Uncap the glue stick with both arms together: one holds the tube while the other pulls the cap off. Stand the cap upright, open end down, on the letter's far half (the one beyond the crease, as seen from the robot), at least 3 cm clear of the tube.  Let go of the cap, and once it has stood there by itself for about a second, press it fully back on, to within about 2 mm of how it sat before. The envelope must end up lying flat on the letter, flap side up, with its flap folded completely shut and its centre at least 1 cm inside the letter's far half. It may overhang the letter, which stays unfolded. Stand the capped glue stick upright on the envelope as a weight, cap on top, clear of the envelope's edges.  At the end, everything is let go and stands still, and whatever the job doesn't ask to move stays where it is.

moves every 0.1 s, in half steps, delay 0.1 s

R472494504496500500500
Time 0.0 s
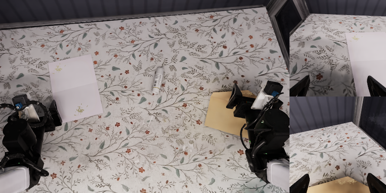C571 R586668316514531594598506484095 L415682307481545587598501521094

R441488506494500500500
R421478511494502502500
R423468517496508502500
R433470515496514502500
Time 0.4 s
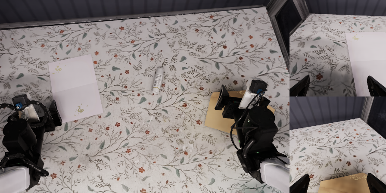C571 R574668316509536593599505489095 L415682307481545587598501521094

R437480512494516500500
R437496510490516499490
R437512510488516499490
R437520510488516499494
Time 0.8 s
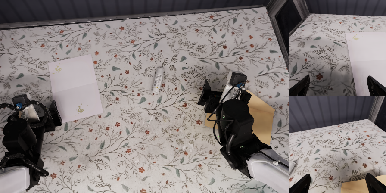C571 R560665319509538592599505489088 L415682307481545587598501521094

R437522508488516499492
R435518510490516499492
R435514510492514499495
R433516509492514497491
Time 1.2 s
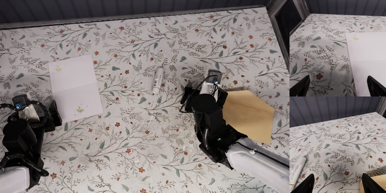C571 R546669320510544589599504487079 L415682307481545587598501521094

R435518510492514497492
R435520510492514497495
R433520507490514497492
R435520506490512495492
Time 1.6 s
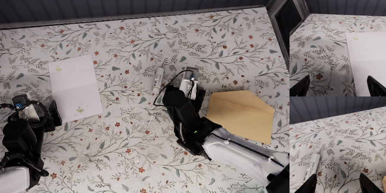C571 R532672322511548587599504486069 L415682307481545587598501521094

R439518506490512495495
R464516502494512494500
R474514500494512494492
R480512499494512494492
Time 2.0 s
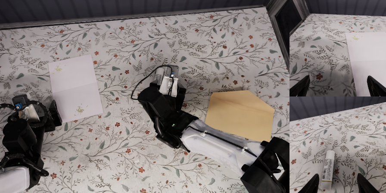C571 R521675323511552585599504484062 L415682307481545587598501521094

R476508502496510494495
R478506500498508494500
R484508499499508492500
R490506499499508492500
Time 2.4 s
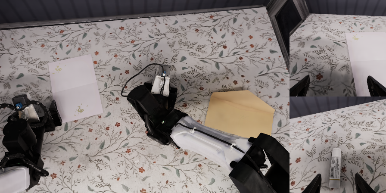C571 R515676324512554583598503483056 L415682307481545587598501521094

R492504501498508494500
R492502501500508494500
R492502501500508494500
R492502499501506492500
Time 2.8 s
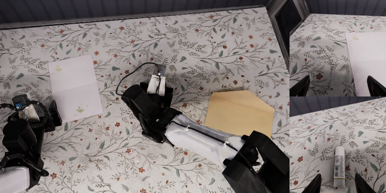C571 R513677324513556582598503482056 L415682307481545587598501521094

R498502500501506492500
R504500500501506492500
R506498500502506494500
R506496500502506494500
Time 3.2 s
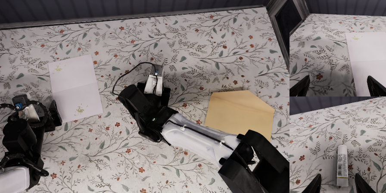C571 R511678324513556582598502482056 L415682307481545587598501521094

R506496500502506494500
R506496500502506494500
R506498500502506494500
R504500498502504496500
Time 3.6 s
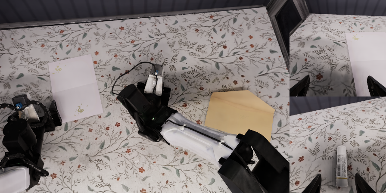C571 R512677324515556582598502481056 L415682307481545587598501521094

hold
hold
hold
hold
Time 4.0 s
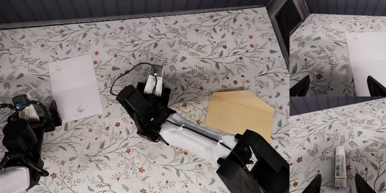C571 R512677324517555582598500479056 L415682307481545587598501521094

hold
R503518510
R508536523
R508534523
R508534525500500500493
R510528527502502502493
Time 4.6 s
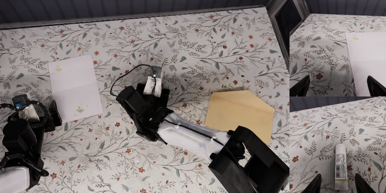C571 R512682325518555582598499479055 L415682307481545587598501521094

R508528529
R506520524
R504512524
R502506524
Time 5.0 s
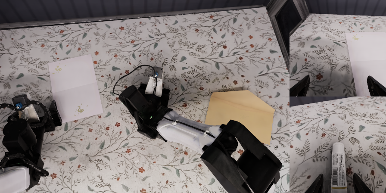C571 R514687327520555581597498477050 L415682307481545587598501521094

R500508524
R500512522
R500514522
R500512522
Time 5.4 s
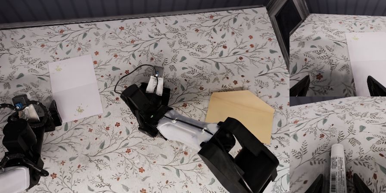C571 R515689329521554581597498477050 L415682307481545587598501521094

R498508522500498504500
R497504518
R495500516500498506500
R497500512
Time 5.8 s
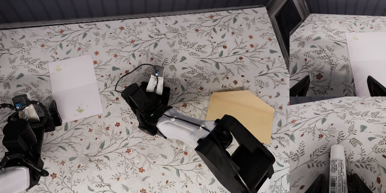C571 R515690330521554581597498476050 L415682307481545587598501521094

R497500510
R499500510
R499500510
R499500508
R498500506
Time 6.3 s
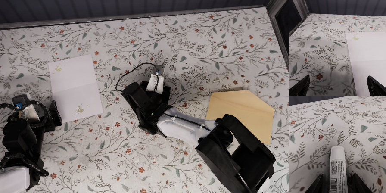C571 R515690331521555581597499476050 L415682307481545587598501521094

R496500504
R496498502
hold
hold
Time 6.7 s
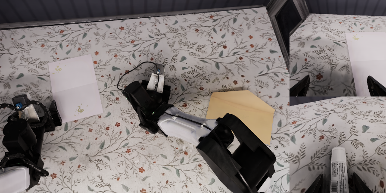C571 R515690332519555581597501477050 L415682307481545587598501521094

hold
hold
R500500500500500500462
R500500500500500500462
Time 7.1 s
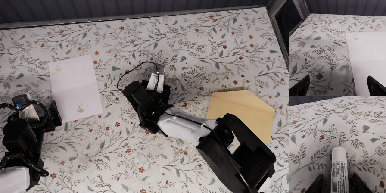C571 R515690332519555581597500477042 L415682307481545587598501521094

R500500500500500500480
R500500500500500500488
R500500500500500500488
R500500500500500500488
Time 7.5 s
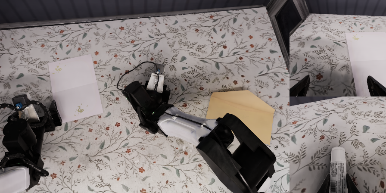C571 R515690332519555581597500477025 L415682307481545587598501521094

R500476500506484500490
R498452500510470503490
R500430498514458503490
R498408500516450505490
R484398503519452509490 L502470500500508496500
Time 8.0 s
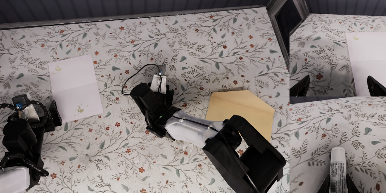C571 R516689331509555583599499490025 L415682307481545587598501521094

R474396502521454511490 L502440498503518492500
R470406496521456511490 L504408500505524490500
R471418484519452511490 L524394502507534486500
R475422478521450511490 L548404501505544484500
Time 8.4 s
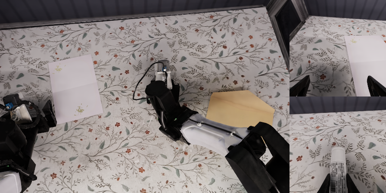C571 R515680331490550586599502510025 L414674306487544589599497516094

R477430482519460511490 L548444497499538488500
R471424480521458511490 L563462490497540486492
R466420472523454514490 L575464487499544484492
R467418462523448514490 L585446488503548482491
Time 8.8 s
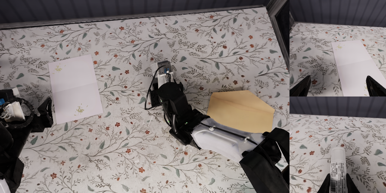C571 R513676328473547584595503530025 L420666305506545589599488499089

R467414456525444516490 L593426490509550481495
R463410455527442516490 L595422490511552481492
R461412451527440516490 L599424485511552479495
R462414447527440516490 L602428481509554479493
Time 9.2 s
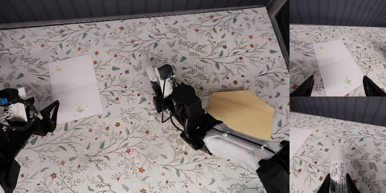C571 R511670323452541577586504551025 L431659303529542586595478478079

R462416443527440514490 L602426481510554477495
R464418439527440514490 L600422481512554477492
R464418439527438514490 L602422479512554475494
R466420438525438514490 L602422477512554475492
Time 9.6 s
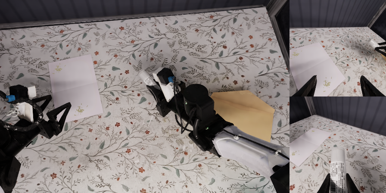C571 R507663317432534565570503572025 L445652301553535577584469456070

R468422434525438514490 L600422475510554475495
R469424430525438514490 L596422477510552475493
R469424430525438514490 L594426476510552475495
R471424430525438512490 L594426476510552475492
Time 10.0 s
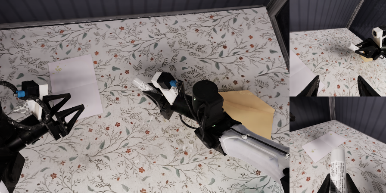C571 R503657311416527546548501588025 L459644297573525563567461437061

R472422434525440512490 L590426478512550477495
R480430446521452511490 L565434482513538483500
R483436449517458509490 L555440484513534483495
R487446451513462509490 L549444485511530485495
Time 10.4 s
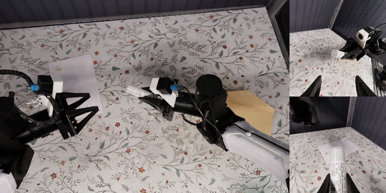C571 R500651305406520527526495596025 L470638295587516547549456425054

R489448455514464507490 L549448487511530487500
R491450459512468507490 L545448489511526489500
R494456466510476507490 L533454490511520491500
R496460466510476507490 L521464493511514493500
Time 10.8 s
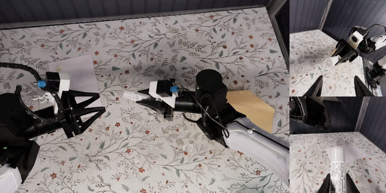C571 R498648301403518514513491599025 L476634293593510537537454419050

R496462466508478505490 L514472497508510497500
R496458468510476507490 L510476499508508497500
R496460468510476507490 L510478499508506499500
R496462466508476507490 L510480499508506499500
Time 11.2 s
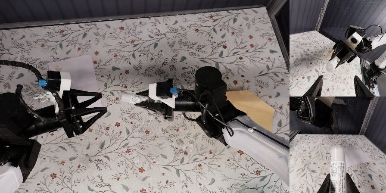C571 R497646299402516507505489599025 L477632293594508534534454418050

R496464466508476505490 L508480499508506499500
R498470472506482504490 L508482501506504498500
R500476476504486502490 L504488500
R502480478502490502490 L502496500
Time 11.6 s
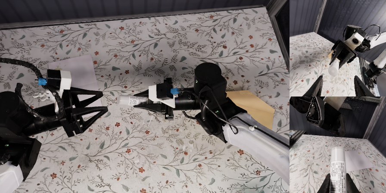C571 R496643297401515500498486599025 L478630293594506532532456416050

R501480480500492502490
R501478482500492504490
R501478482502492504490
R501478484502494504490
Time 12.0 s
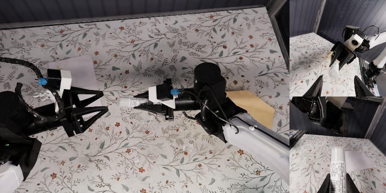C571 R496643296401515498496486599025 L479630293595506532531457416050

R501480488
R501488492
R500498496
hold
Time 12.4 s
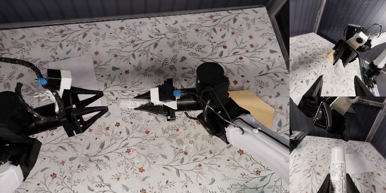C571 R496640294401513496494484599025 L479630293595506532531456416050

R500504502
R500504502
R500504502
R500504500
R500504500
R500504502
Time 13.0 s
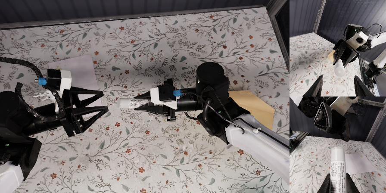C571 R496640294401513496494484599025 L479630293595506532531456416050

R500504502
R500504502
R500504500 L516506501
R500504502 L532514504
R500504500 L528512504
R500504502 L526514506500498502495
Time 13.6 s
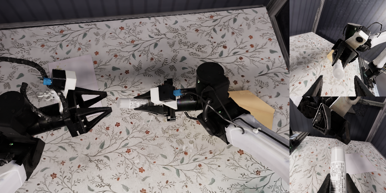C571 R496640294401513496494485599025 L482631292595506530530456415050

R500504500 L521512509502496500495
R500504502 L524512508
R500504502 L518510507
R500504502 L512506507
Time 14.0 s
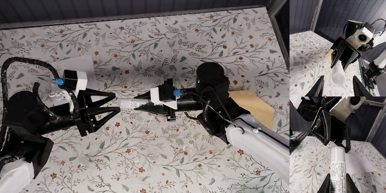C571 R496640294401513496494485599025 L486633293595507529529456415046

L512504505
L514508505
L516510503
L516512505
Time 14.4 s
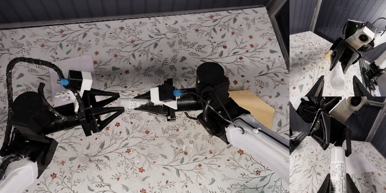C571 R496640294401513496494485599025 L488634293595506529529456415046

L512510505
L506506504
L502504504
hold
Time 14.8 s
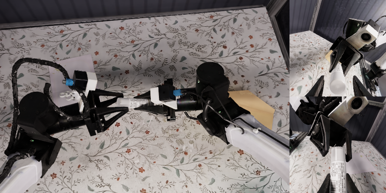C571 R496640294401513496494485599025 L490635293595507530529456415046

hold
hold
hold
L498504500
